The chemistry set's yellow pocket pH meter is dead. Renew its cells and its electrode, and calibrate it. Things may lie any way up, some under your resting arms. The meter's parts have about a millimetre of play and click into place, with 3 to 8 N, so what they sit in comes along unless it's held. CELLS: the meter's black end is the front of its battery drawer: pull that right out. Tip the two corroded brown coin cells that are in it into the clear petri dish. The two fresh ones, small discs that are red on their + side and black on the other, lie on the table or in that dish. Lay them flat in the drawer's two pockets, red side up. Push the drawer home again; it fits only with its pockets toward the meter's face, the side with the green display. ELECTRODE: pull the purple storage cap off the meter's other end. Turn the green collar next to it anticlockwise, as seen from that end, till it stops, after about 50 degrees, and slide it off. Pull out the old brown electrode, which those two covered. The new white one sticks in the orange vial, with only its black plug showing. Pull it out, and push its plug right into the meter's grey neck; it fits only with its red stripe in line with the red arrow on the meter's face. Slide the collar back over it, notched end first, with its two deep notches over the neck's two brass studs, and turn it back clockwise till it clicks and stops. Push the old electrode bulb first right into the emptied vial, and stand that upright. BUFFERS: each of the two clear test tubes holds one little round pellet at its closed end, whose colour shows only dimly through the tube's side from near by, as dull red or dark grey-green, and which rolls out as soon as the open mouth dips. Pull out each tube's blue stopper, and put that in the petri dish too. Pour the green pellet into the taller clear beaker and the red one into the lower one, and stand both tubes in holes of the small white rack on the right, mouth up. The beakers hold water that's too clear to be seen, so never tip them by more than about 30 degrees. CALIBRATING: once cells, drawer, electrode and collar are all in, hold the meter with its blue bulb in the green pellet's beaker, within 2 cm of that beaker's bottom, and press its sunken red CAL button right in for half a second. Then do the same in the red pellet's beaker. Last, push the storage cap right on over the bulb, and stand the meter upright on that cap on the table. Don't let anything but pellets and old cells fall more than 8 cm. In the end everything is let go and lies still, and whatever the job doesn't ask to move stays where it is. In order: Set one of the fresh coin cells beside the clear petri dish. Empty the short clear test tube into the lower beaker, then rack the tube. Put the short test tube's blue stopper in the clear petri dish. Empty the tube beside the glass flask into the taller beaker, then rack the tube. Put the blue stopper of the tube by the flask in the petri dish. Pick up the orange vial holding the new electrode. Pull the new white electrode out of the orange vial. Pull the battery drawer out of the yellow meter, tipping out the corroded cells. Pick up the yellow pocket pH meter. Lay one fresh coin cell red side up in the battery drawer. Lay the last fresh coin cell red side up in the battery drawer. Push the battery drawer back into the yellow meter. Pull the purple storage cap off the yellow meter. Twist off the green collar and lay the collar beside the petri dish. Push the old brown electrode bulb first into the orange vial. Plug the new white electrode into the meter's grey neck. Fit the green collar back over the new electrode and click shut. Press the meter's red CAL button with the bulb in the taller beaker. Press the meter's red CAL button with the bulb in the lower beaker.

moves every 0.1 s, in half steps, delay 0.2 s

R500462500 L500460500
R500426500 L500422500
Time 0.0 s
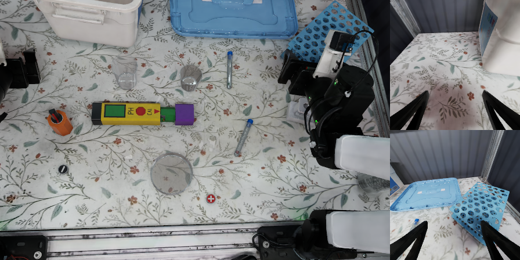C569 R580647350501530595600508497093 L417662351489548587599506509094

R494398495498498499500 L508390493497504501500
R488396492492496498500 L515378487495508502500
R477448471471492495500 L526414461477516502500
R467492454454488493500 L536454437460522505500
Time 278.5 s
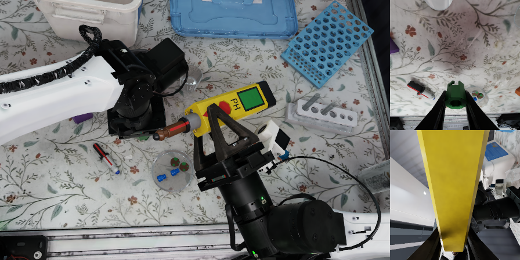C569 R515604294454481587460592500035 L491663307507600503598492516031

L470544471491500518490
L470544471491500518490
L470542471491500518490
L470540471491500518490
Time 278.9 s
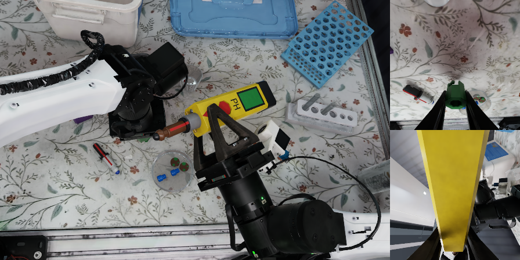C569 R515604294454481587460592500035 L491666307507600503598492516031

L470534471491500518490
L468532471491500518490
L468530471490500520490
L466530470490500520490
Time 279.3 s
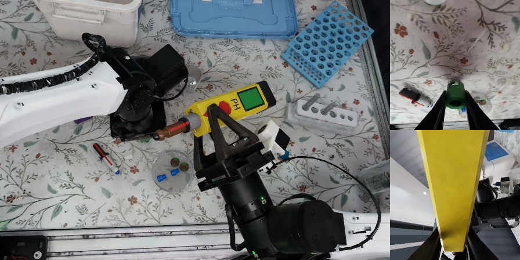C569 R515604294454481587460592500035 L492667308508600503598492516031

L470526471491500518490
L477514479494500513490
L486504488496498507490
L492500494
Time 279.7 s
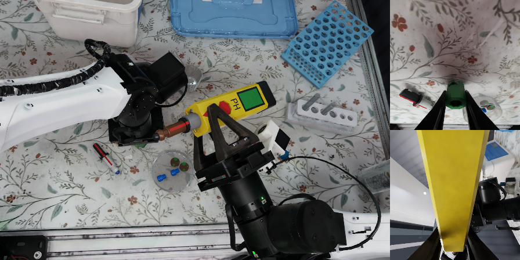C569 R515604294454481587460592500035 L489671305502600501599498515031

L494500495
L496500496
hold
hold
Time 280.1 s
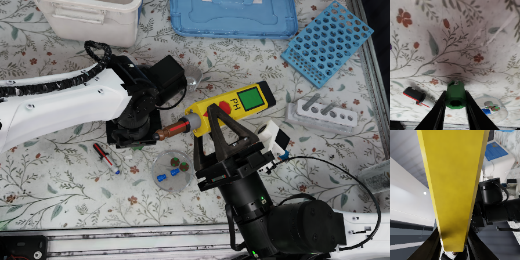C569 R515604294454481587460592499035 L488671304500600500599500515031

hold
hold
L504500502501502498525
L502500501501502498525
L502500501501502498522
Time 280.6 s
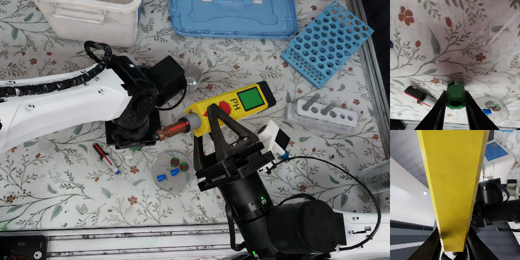C569 R515604294454481587460592499035 L487671304499600499599501516032

hold
L504498504
L504498504
R507496508510498489490 L503472504
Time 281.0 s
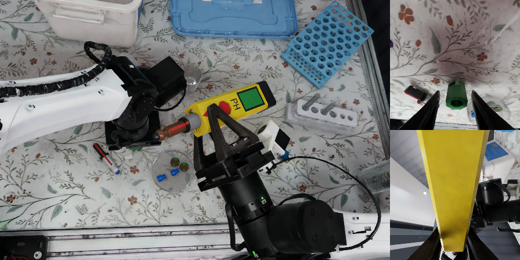C569 R515604294454481587460592499035 L487671304499600499599501516055

R513492518521496477490 L504448502
R514494521531494464490 L514428507510508489500
R508502520535492453490 L527412513519514480500
R496512513537486444490 L531408513528522471500
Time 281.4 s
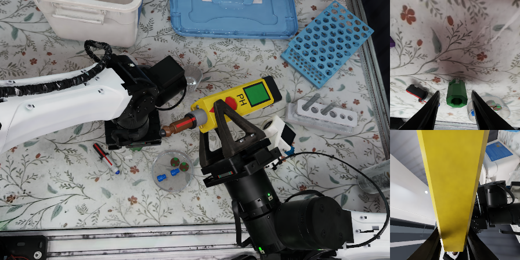C569 R518602295455477586461592504035 L487670304499600499599502515055

R490516511537484440490 L535414515533526470500
R488520510537484440490 L534428512536528469500
R485526508537482440490 L534438512538528470500
R486530506535482439490 L537442516542528470500
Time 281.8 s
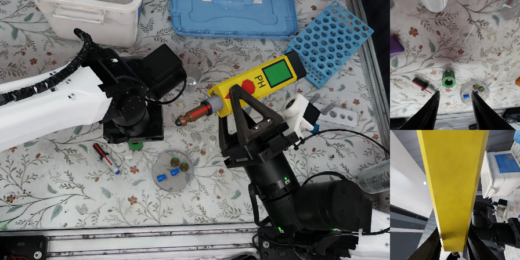C569 R523600300449472582477596519035 L491658304511599510599489506055

R490528506536482442490 L539440520546528467500
R491524504536482446490 L543440521548528466500
R493524505535482448490 L546440520549528464500
R494522504537482449490 L549440522551528465500
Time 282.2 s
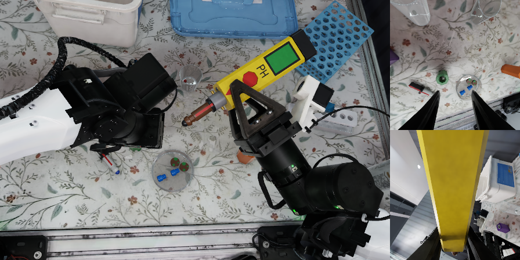C569 R525602304439474575501594534035 L494653303525594522597477489055

R498520504537482452490 L549438522552528463500
R502516501539480453490 L553436524554528462500
R502514501540480455490 L555436525557526461500
R502516501540480455490 L559434525557526461500
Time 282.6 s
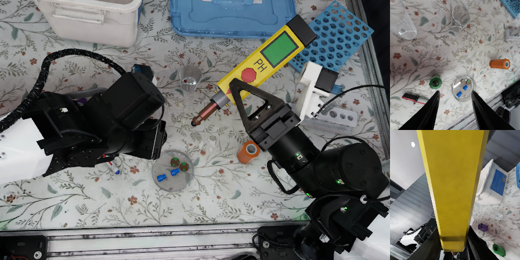C569 R527606307430480568521586547035 L497650302539586533591470471055

R502514501542482456490 L562430524558526460500
R507512504544482457490 L565426526561526459500
R509508504546484458490 L567422527562524457500
R512504508547484459490 L573420529563524455500
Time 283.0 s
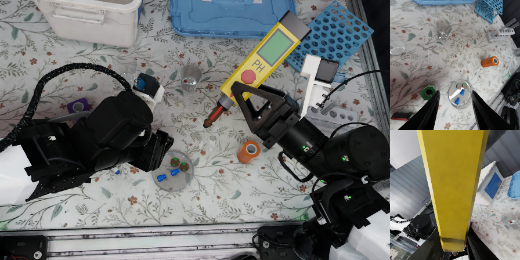C569 R530612310421488560535572560035 L501650301553574542582468453055

R511502510551484461490 L574416530563522453500
R513498513551484461490 L581420531565522454500
R516496517554484460490 L584424528564522456500
R517498520555484461490 L590420531563522453484
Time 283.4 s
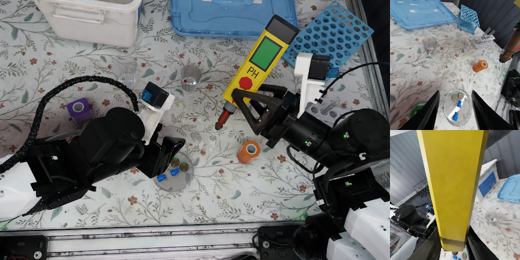C569 R532619312415498553543556570035 L508649302566557549572470437055

R518510522552486459490 L593412533565520450484
R517520520546486462490 L590406531563520449491
R516518517539488466490 L582402528557518452500
R514512516534490472490 L574392526553516452500
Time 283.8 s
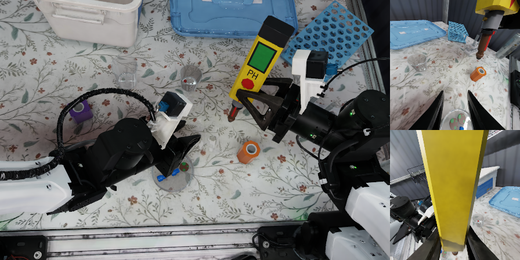C569 R535623315412505547546532583035 L518651306575540552563479425040

R511508514527492478490 L567384522546512453500
R507502513518496487490 L557394520537510461500
R506498510511498492490 L546408516528508467500
R506492510506500496490 L540418513522506473500
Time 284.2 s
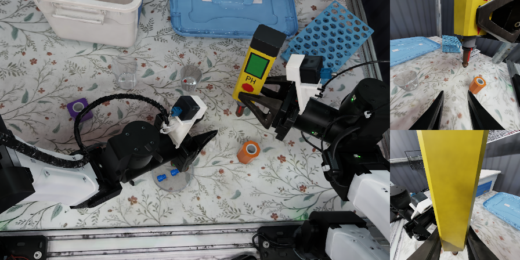C569 R537626317411510544545513588035 L526649309582524553557485419039

R506492510 L537428512519506476500
R506490510 L534436512517506479500
R505490512 L534440512514504480500
R504490509 L529442510514504480500
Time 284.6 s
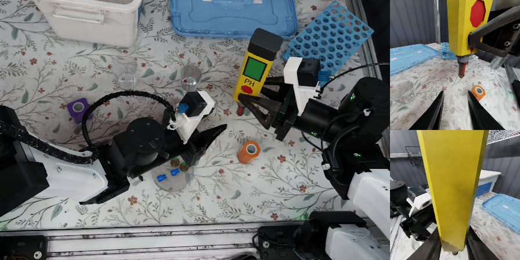C569 R537626317411511543544509589035 L530646311583518553555487418039

R502494505 L523444507513504482500
L518446504512504484500
L519446503513504482500
L518446504513504482500
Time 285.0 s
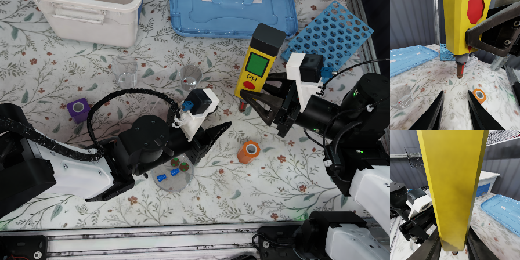C569 R538625318411510544545509589035 L532646312583517553555487417039

L518444504513504482500
L514448503512504484500
L509460500509504487500
L504474500506502492500
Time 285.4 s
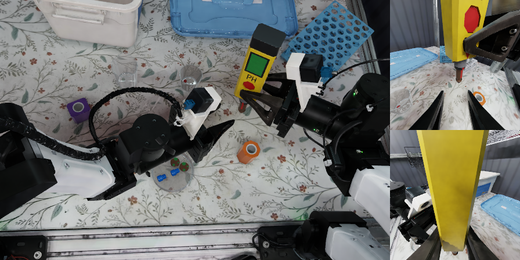C569 R538625318411511544545509589035 L533643312584514552554487417039

L503484499504502496500
L500492500
L500496500
hold
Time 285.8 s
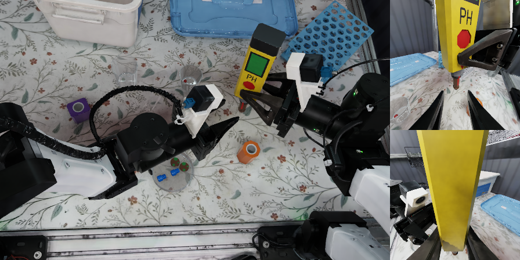C569 R538625318411511544545509589035 L534639312585508551552488416039

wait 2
L511498510504498502500
L519496516505496503500
L524498519507496504500
L515514514504496506500
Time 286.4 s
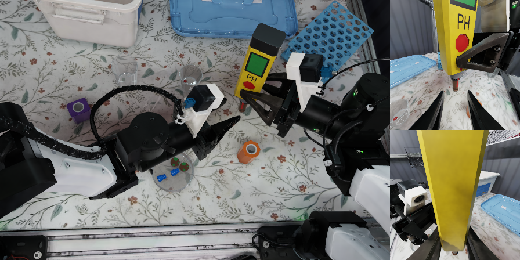C569 R538625318411511544545509589035 L535637312586506551552489415039

L513528511500496509500
L511530510498496508500
L514524512496496507500
L514522512496496507500
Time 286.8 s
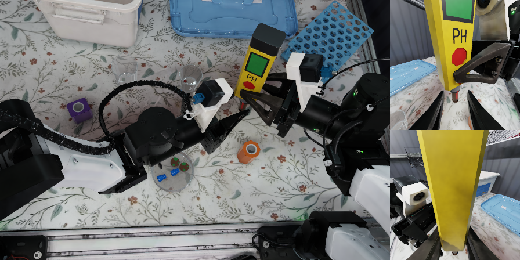C569 R538625318411511544545509589035 L538635314586503551551491415039

L513524511496496507500
L513528511496498509500
L508532506496498509500
L504532504496498509500
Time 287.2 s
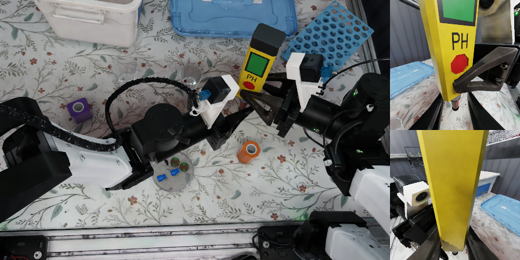C569 R538625318411511544545509589035 L541634316586501552552492415039

L501530503496498509500
L499528502494498508500
L499526502494498508500
L499526502494498508500
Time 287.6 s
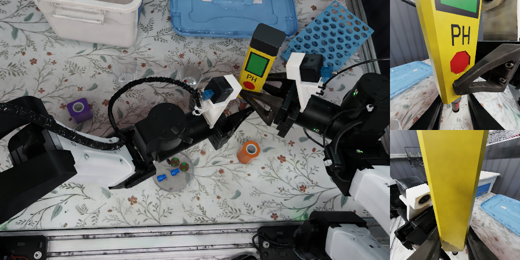C569 R538625318411511544545509589035 L541635316586502552552492415039

L499522502495498506500
L499516502497498505500
L499510502
hold
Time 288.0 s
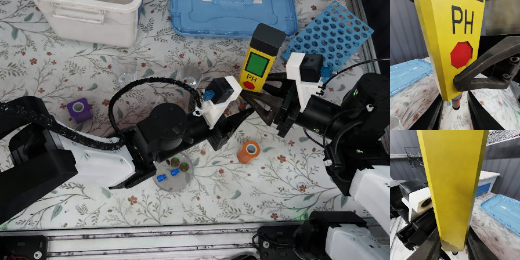C569 R538625318411511544545509589035 L541637316585505552552492415039

hold
hold
hold
L502498501501500498461
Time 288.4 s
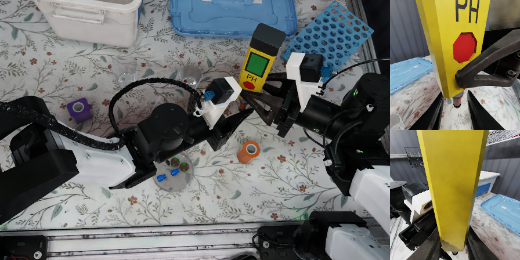C569 R538625318411511544545509589035 L541639317585507552553492415039

L500498500501500498461
L500498500501500498485
L500498500501500498487
L500496500501500498487
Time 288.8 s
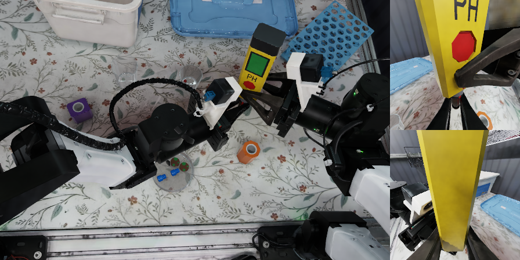C569 R538625318411511544545509589035 L541639317585507552553492415014

L500498500501500498487
R500498500 L499516497496500504490
R499494502503500499490 L499532493493502510490
R499492502504500500490 L496548491490502515490
R499488502507500499490 L495564488488502519490
R498486504507500499490 L493576487486504524490
R500484504509500500490 L490588484482504527490
R500480504511500501490 L488596483481504529490
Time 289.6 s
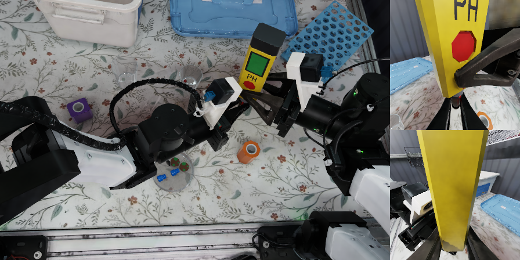C569 R538625318411511544545509589035 L541639317585506552553492415014

R500478504513500500490 L487604482479504532490
R498478504513500500490 L487602482479504532490
R498478504512498499490 L485592481481504529490
R497486501509498500490 L486560484488502521490
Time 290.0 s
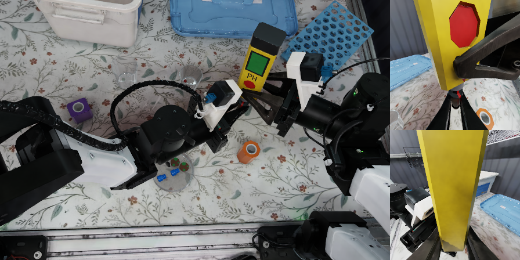C569 R538625319411510545546508589035 L541644316584513552553492416014

R498490499506498501490 L489540486491502513490
R499494497 L489538486492502512490
R499494497 L487540487492504512490
R499496497503500499490 L487536487492504512490
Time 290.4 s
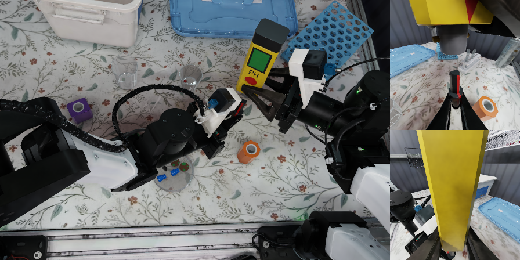C569 R538623319411509545545505589035 L541651315583522551553493416014

L488536488493502510490
L490536488494502508490
L489532490495502506490
L492526489495502506490
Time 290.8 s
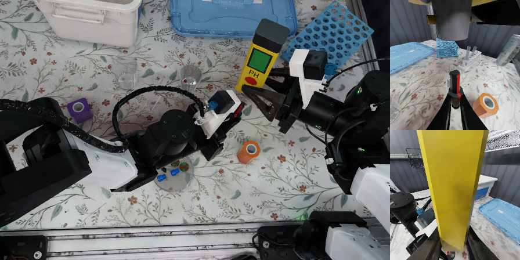C569 R538622319411508544545504589035 L540653315583524550553493416014

L492516489496502504490
L493512492
L493512492
R501504503 L493512492
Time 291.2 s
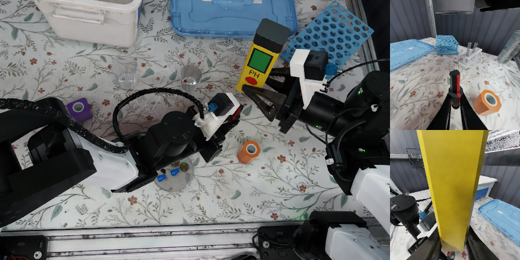C569 R538622319411508544545503589035 L540656314583526550553493416014

R501504503 L493510492
L495506493
L497502496
hold
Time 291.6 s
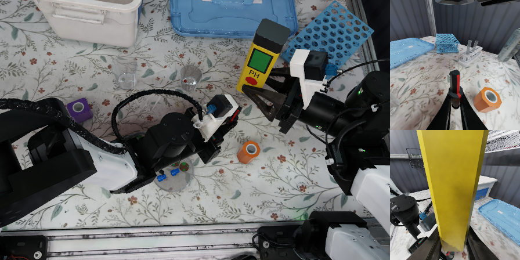C569 R538622319411508544545503589035 L539657314582527550554493416014

L501494498
L501494498
L500494500
L500492500
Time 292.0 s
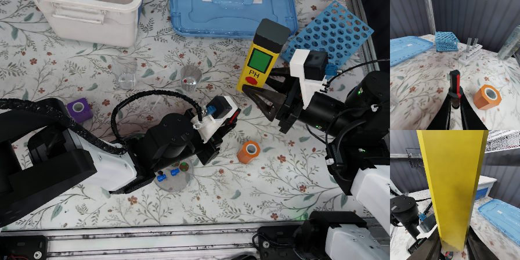C569 R538622319411508545545503589035 L539658313582529549553492416014

L502492501
L502492501
L502492501
L502492501
L502492501
L502492501
L502494501
L502496501
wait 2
L499498497507506495490
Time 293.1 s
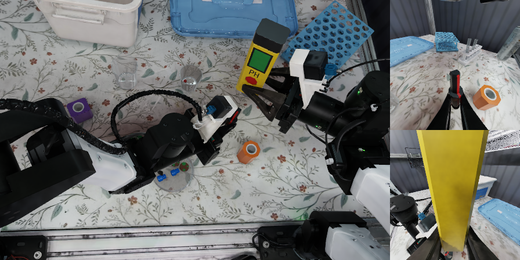C569 R538622319411508545545504589035 L539658313582528549553492416014

L498500495512510490490
L496480489520518483490
L495468487526522479490
L496460485529526478490
L494454486531526478490
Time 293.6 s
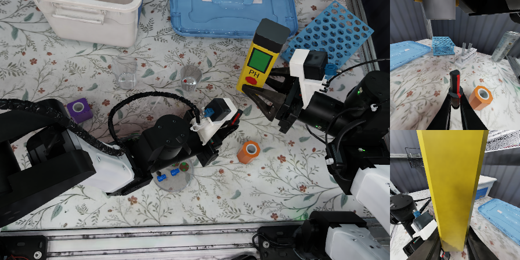C569 R538622319411508545545504589035 L539654311587522545548493412014

L495470488524520483490
L495490493518512491490
L496508498511506496490
L495518502506502501490
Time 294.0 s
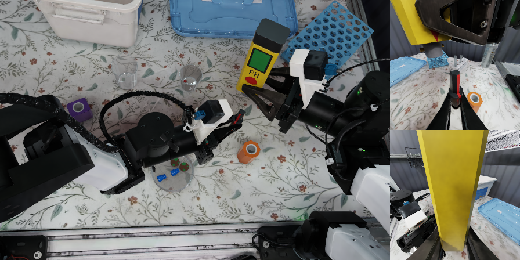C569 R538622319411508545545504589035 L540646309593507537537498407014

L493524505
L492526507
L492524507
L496514504
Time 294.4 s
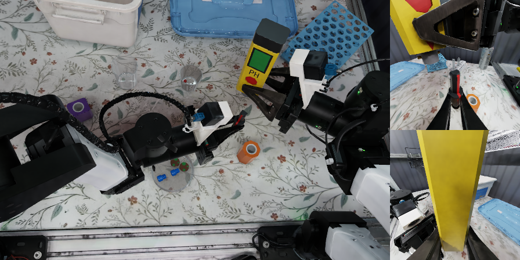C569 R538622319411508545545504589035 L540645308594504535535501406014

hold
hold
hold
hold
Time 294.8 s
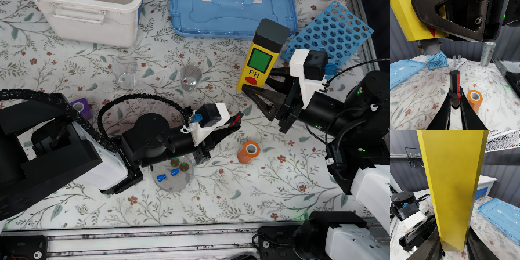C569 R538622319411508545545504589035 L539647309593505535535502406014

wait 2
L521504484
L538506470500502500490
L539504470
L546498471
L540492482
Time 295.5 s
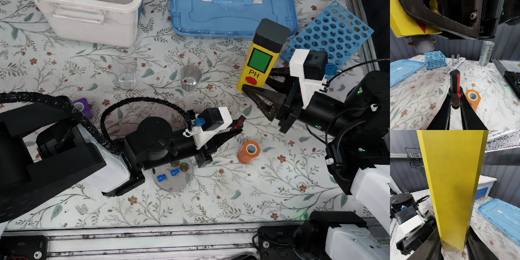C569 R538622319411508545545504589035 L541649306594506534534502406014

L538494487
L533500487
L523504494
L520508496496496503490
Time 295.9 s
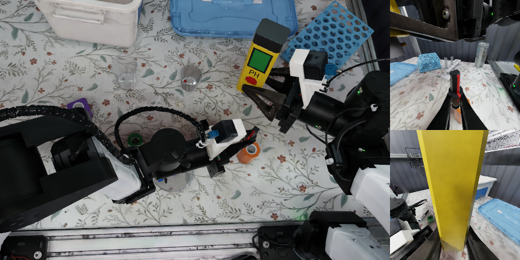C569 R538622319411508545545504589035 L547648302595504532532502405014

L518510495496496503490
L521512495
L520512492
L515514496
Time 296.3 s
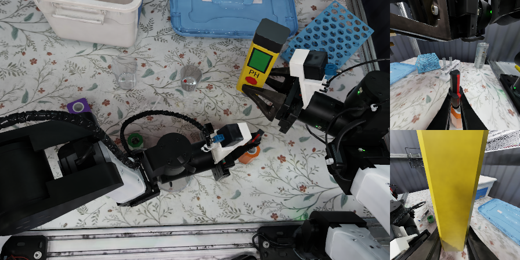C569 R538622319411508545545504589035 L549649300594504533533503406014

L512514499
L509510500
L509500500
L509492500
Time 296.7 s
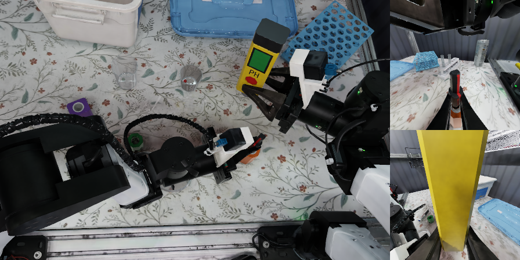C569 R538622319411508545545504589035 L550651300594505533533503406014

L509490500
L509490500
L510490498
L509492500
L507496499
hold
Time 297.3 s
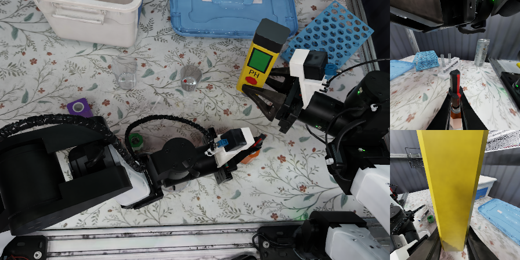C569 R538622319411508545545504589035 L550652300594505534534503406014

hold
L500504500
L500504500
hold
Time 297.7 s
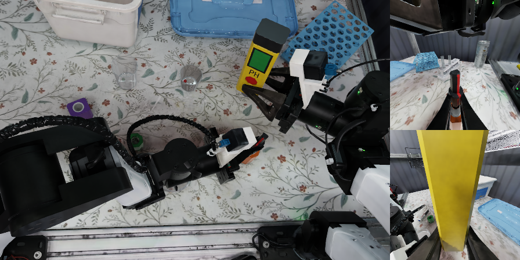C569 R538622319411508545545504589035 L551651300594504534534502406014

hold
hold
hold
hold
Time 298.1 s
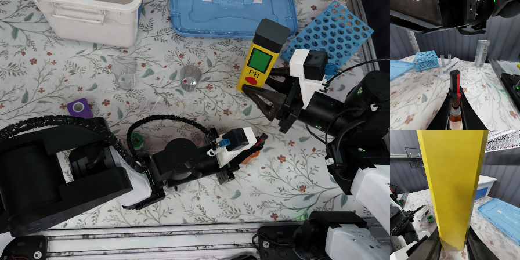C569 R538622319411508545545504589035 L551651300594505534534502406014

L500506500
L500512500
L500516500
L498518499
L498514499
L500508500
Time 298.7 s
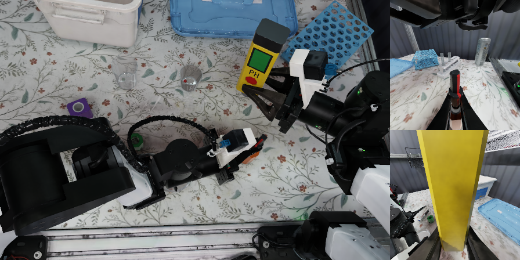C569 R538622319411508545545504589035 L551654300594507534534502406014

L500500500503500495490
hold
hold
hold
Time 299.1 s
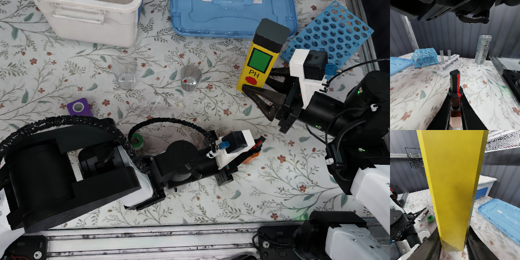C569 R538622319411508545545504589035 L551656300594507534534502406014

L498500499502500496521
L498500499502500496521
L498500499501500498517
L500496500
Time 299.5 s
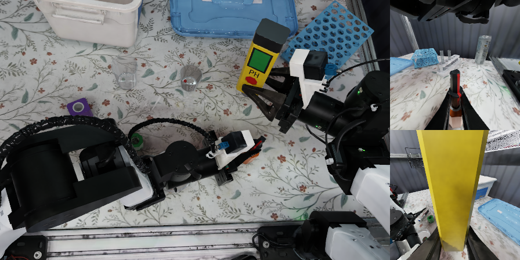C569 R538622319411508545545504589035 L551656300594506534534502406025

L500496500
hold
R522492518500506500490 L484490496
R547484535500514500490 L468482493
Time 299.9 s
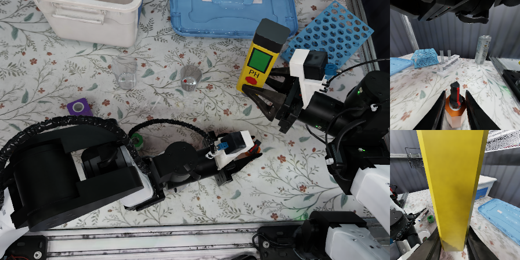C569 R538622319411508545545504589035 L551656300594505534534502406033

R558478545501516498490 L458478490
R560470545501516498490 L461466489496496509500
R558472545501512498490 L469454487492492516500
R555478538498512499490 L475452488490490520500
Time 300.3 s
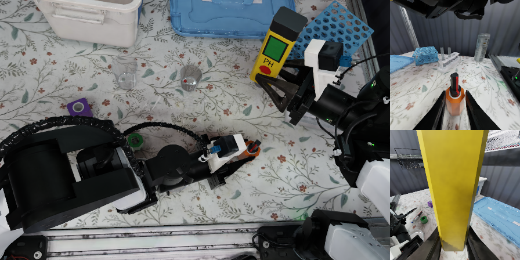C569 R546620325416508553553503585035 L547657298594508535535502406033

R558480540496512498490 L477466488486488529500
R558478540496512498490 L475494488480488537500
R555478538498512499490 L471516490477486542500
R556478539497514501490 L470518492476484544500
